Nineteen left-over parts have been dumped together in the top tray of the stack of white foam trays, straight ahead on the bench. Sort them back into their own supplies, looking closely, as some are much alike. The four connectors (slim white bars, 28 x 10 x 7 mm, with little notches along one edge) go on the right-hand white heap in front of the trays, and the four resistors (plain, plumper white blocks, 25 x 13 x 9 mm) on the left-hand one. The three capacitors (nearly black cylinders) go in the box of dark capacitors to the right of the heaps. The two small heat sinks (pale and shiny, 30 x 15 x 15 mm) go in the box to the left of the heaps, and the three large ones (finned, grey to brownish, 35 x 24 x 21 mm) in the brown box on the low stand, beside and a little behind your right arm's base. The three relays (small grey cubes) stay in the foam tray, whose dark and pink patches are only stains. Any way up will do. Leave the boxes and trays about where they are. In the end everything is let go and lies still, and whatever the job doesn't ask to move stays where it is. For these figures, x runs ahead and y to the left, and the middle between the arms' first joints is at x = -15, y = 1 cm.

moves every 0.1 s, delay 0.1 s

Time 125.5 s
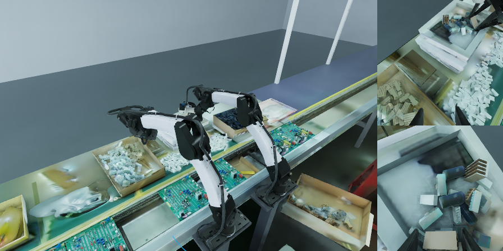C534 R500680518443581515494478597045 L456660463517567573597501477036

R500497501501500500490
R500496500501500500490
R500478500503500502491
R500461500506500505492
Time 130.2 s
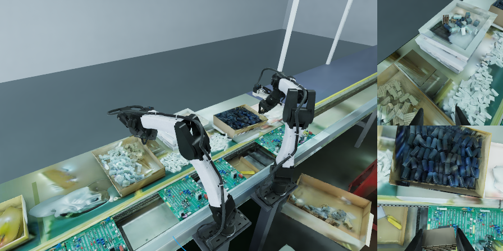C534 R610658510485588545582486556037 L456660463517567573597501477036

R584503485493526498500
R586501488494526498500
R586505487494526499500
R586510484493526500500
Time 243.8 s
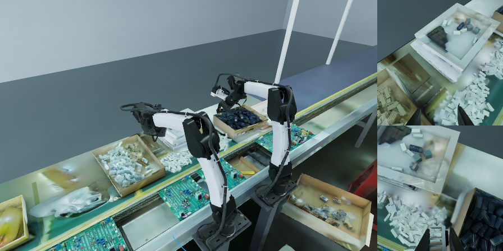C534 R550660517454580540560494580021 L464660469511567573599500485042

R580500493498519498500
R581500491497520498500
R581501488497521498500
R581504482495522498500
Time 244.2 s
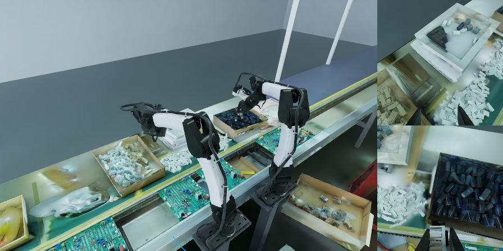C534 R580659515467581548578495563021 L464660469511567573599500485042

R580506478494522497500
R578506475494523498500
R578507472494524498500
R576508466493525499500
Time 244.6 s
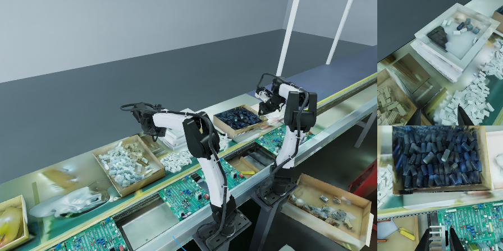C534 R608660508483584552592495538021 L464660469511567573599500485042

R574508462493526499500
R571510457493526499500
R569512454493527500500
R567518452493528501500
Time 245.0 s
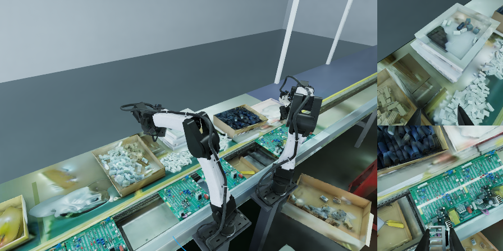C534 R635662494500587550600495507021 L464660469511567573599500485042

R565523451493528502500
R560533451493528503500
R558539454494527503500
R550552456493525504500
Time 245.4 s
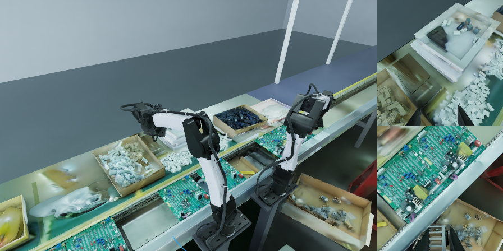C534 R657670477516589543597495476021 L464660469511567573599500485042

R543565458493523506500
R531578461492519508500
R522584464493517508500
R514588469493514508500
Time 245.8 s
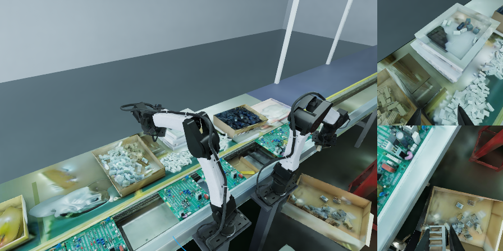C534 R673691465524590535589494454021 L464660469511567573599500485042

R508590471494513508500
R504589475494511508500
R500587477495510508500
R498582481496508508500
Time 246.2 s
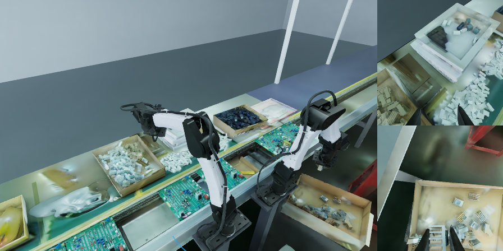C534 R678718458526592530583494445021 L464660469511567573599500485042

R496578483497506507500
R495574486497505507500
R492572488497504506500
R493563492498503505500
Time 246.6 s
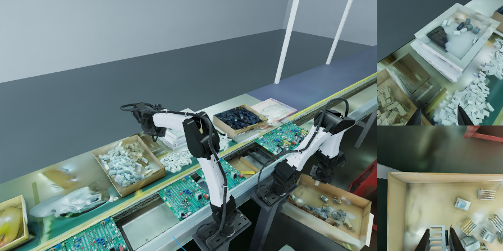C534 R678742454525593527581496441021 L464660469511567573599500485042

R498554495498503504500
R502540498499502503500
R503531500
R501522500
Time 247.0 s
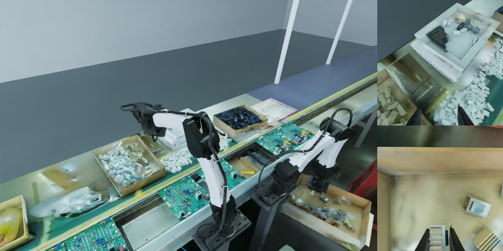C534 R678755453523594526580497440021 L464660469511567573599500485042

R500517500
R499513500
R499511500
R499511500
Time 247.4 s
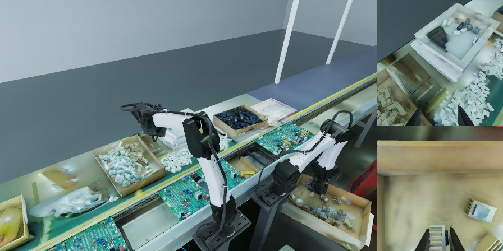C534 R678757453523594526580497440021 L464660469511567573599500485042

R499511499
R499510499
R498508499
R499504500
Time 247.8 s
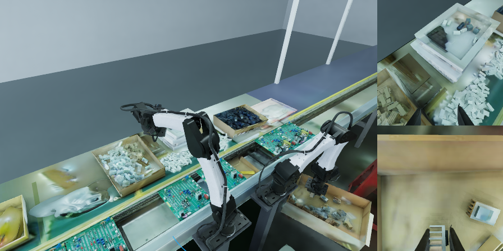C534 R678759453522594525580497440021 L464660469511567573599500485042

R500502500
hold
hold
hold
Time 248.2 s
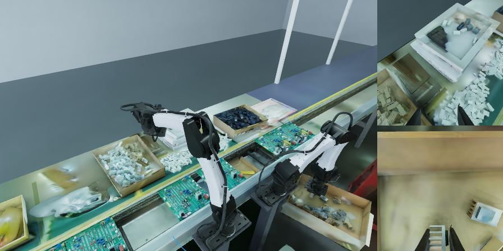C534 R678759453522594525579498439021 L464660469511567573599500485042

hold
R499500500500500500514
R499500500500500500512
R499500500500500500507
hold
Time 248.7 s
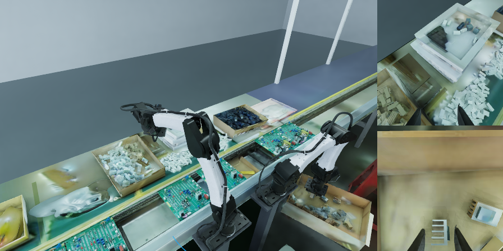C534 R678759453522594525579498439033 L464660469511567573599500485042

hold
hold
R499490500 L505501509500502500500
R499479500 L509503519500504500500
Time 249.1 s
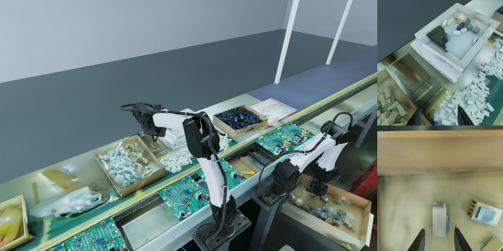C534 R678759453522594525579498439033 L465660469511567573599500484042

R499464500 L518507541502505500500
R503450502 L524509558504504499500
R508445504502500496500 L528510567505501498500
R506447503501500496500 L528510568505497496500
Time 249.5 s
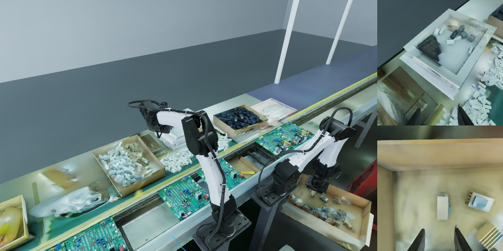C534 R677748452520595525579499439033 L473664487517564575597502476042

R501451502 L525510567504494495500
R499452502 L523510567504492494500
R499451504501498498500 L520512563503493494500
R499450505502497497500 L518513558502494495500
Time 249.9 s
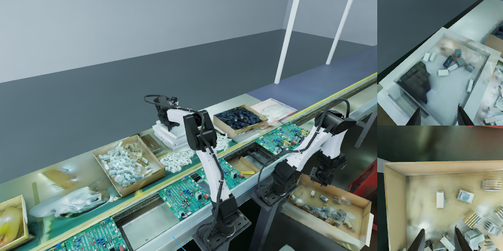C534 R677734452520595524579499439033 L484668510519558579597500477042

R497449508503495497500 L512515545501496497500
R495448512504494497500 L506515535500497499500
R493445517505491497500 L500512522501497500500
R493442523506488496500 L497510513501497500500
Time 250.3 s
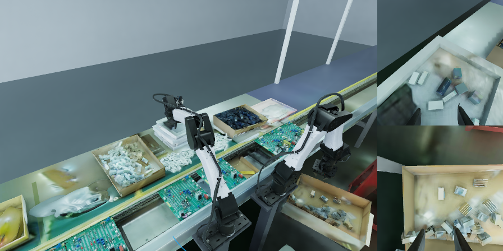C534 R675720452519595524580500440033 L489675522521558579597497477042

R494434529507485494500 L495505507
R495428532509484493500 L496501504
R493423535510482493500 L496499504
R491420536511481493500 L496498504
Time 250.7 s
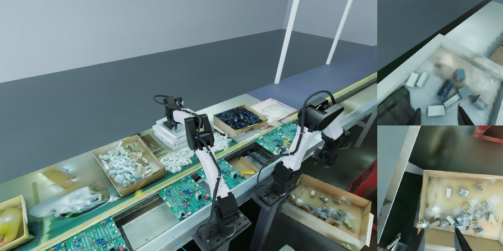C534 R671702458516594530586501449033 L489676523520558579597496478042

R488419538511480493500 L496499504
R485419538512479494500 L496499504
R473426543512475494500 L497499503
R462434547513472495500 L498499502
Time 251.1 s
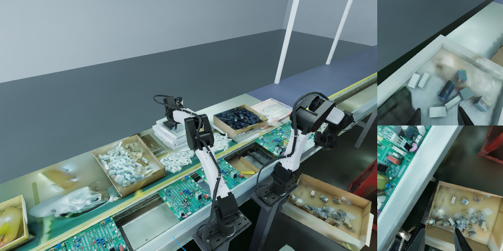C534 R667679468512591539594502466033 L488676523519558580598497479042

R446452550513467496500
R437466551513464497500
R429476549512463499500
R426479547512462500500
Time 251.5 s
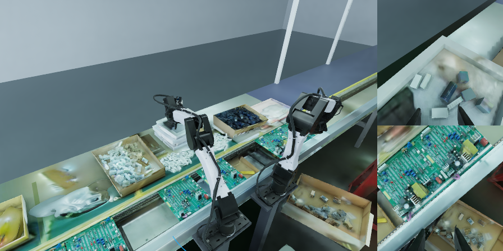C534 R650671484498587549600503499033 L488676524518557580598497480042

R426479546513463501500
R426479546513464502500
R427480547513465502500
R428483548512466503500
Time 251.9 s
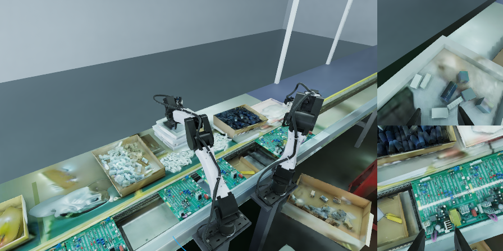C534 R627668498477582552593503536033 L488676524518557580598497480042

R427485545511467505500
R427484544511468505500
R424482540510469506500
R422482536510470506500
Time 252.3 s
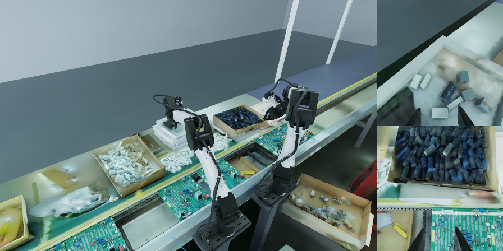C534 R605666513458577547577503564033 L488676524518557580598497480042

R419482531509471506500
R418483526508472507500
R418483524507473507500
R419483521506474507500
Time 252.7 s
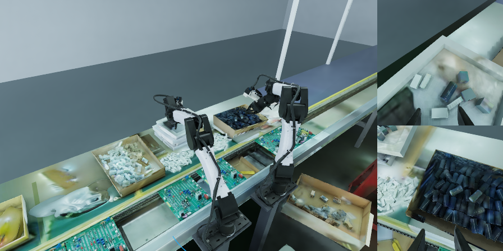C534 R580663525442572538555501583033 L488676524518557580598497480042

R428485517505478506500
R436486514504481506500
R453488508503486505500
R466489504503489504500
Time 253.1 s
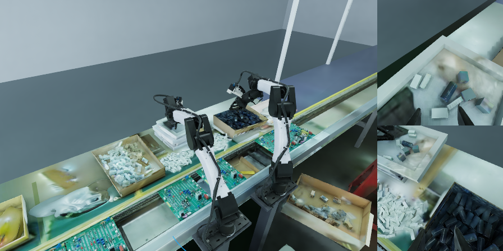C534 R560662532433569528539500592033 L488676524518557580598497480042

R480491499502493503500
R487491498502495503500
R489492496501495503500
R490492496501495503500
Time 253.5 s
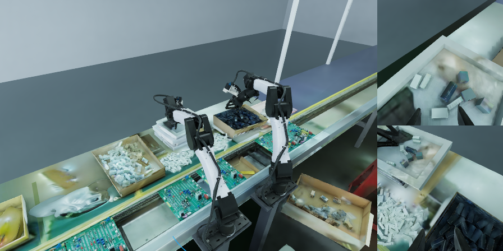C534 R557661532432568527537500593033 L488676524518557580598497480042

R490492496501496503500
R490493496501496503500
R491495497501496502500
R494495498501497501500
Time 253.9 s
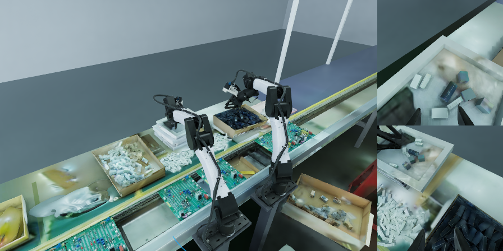C534 R555660532430567525534500594033 L488676524518557580598497480042

R497498499
hold
hold
hold
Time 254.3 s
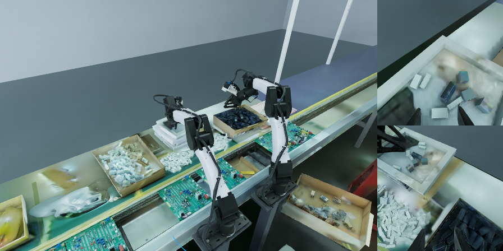C534 R554659532429566525533500594033 L488676524518557580598497480042

L501509499499501501500
L502517498498501501500
L502524497496502501500
L502531496495502501500
L502531495494502501500
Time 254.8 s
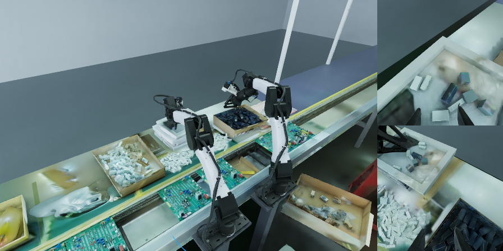C534 R554659532429566525533500595033 L488678524518557580598498479042

L502527495495502501500
L502517495497501501500
L502510495
L502509495
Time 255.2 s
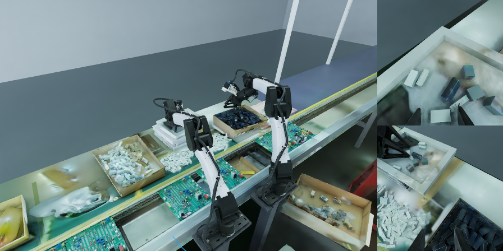C534 R554659532429566525533500595033 L488682525519558579598498478042

L502509495497501500500
L501509494497501500500
L502509495497501500500
L501509495
L501509495
L501507496
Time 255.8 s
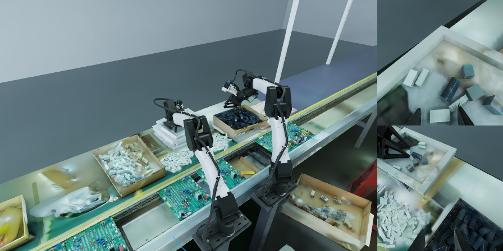C534 R554659532429566525533500595033 L488683524519559578597498477042

L501507496
L501506497
L500505497
L500502499
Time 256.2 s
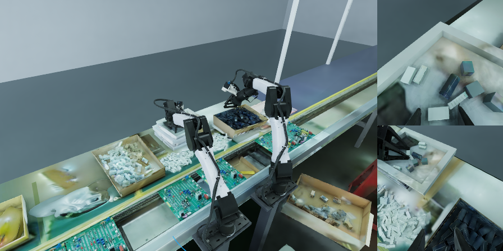C534 R554659532429566525533500595033 L488684524520560577597498477042

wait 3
L500501499500499500495
L500501499500499500495
L500501498499499500490
L500500498499499500490
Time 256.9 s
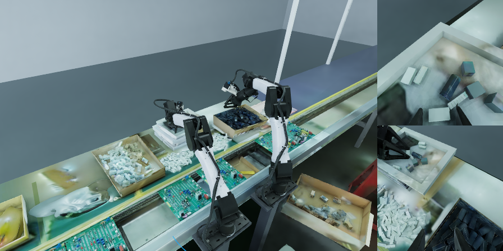C534 R554659532429566525533500594033 L488684524519560578597499477034

L501500498499499500490
L501499498499500500490
L500482499502500501493
L500466500505500502495
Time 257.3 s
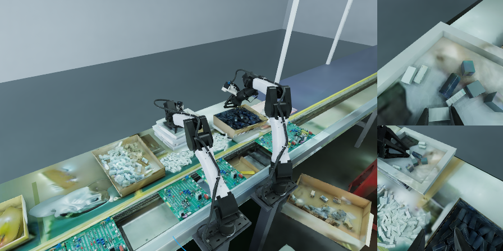C534 R554659532429566525533500594033 L488684523519560578597499477025

L500448500508500503495
L499431502512500505495
L500429496509499506505
L503434488504498506500
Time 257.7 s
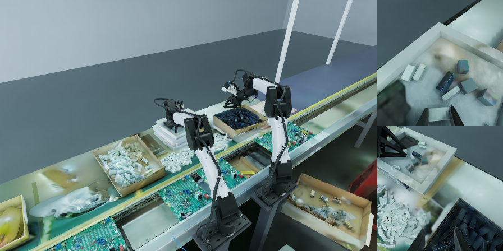C534 R554659532429566525533500594033 L489678521519561577597498477025

L505448479495496506500
L507461473489494506500
L505465477490495508500
L501459484494495509500
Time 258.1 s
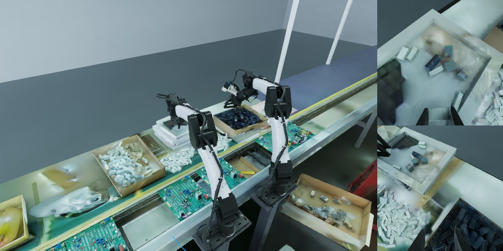C534 R554659532429566525533500594033 L494677508517577561598491483025

L497453493501497510500
L495452498506498510500
L494454504509499508500
L496458506509500506500
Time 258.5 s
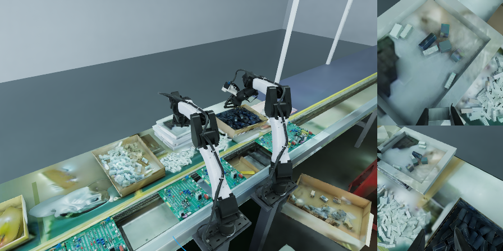C534 R554659531429566525533500594033 L494674504512582555599495486025

L497465507508500505500
L497466508508500505500
L497466509509500505500
L497465510509501505500
